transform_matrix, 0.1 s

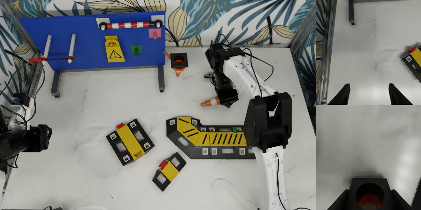R 465 -242 42, 1 -26 -96, -98 -18 4, 62. L 252 356 218, 57 -1 -82, -1 -100 0, 58. Camera -10 -2 861, 48 2 -88, 1 -100 -2
right matrix: 0.187 -0.982 0.012 0.465 -0.947 -0.184 -0.262 -0.242 0.260 0.037 -0.965 0.042; gripper: 0.062
left matrix: 0.821 -0.009 0.571 0.252 -0.006 -1.000 -0.008 0.356 0.571 0.004 -0.821 0.218; gripper: 0.058

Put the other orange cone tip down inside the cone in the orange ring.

right matrix: 0.297 -0.922 0.247 0.501 -0.905 -0.355 -0.237 -0.225 0.306 -0.153 -0.940 0.108; gripper: 0.051
left matrix: 0.821 -0.010 0.572 0.252 -0.006 -1.000 -0.009 0.356 0.572 0.005 -0.821 0.218
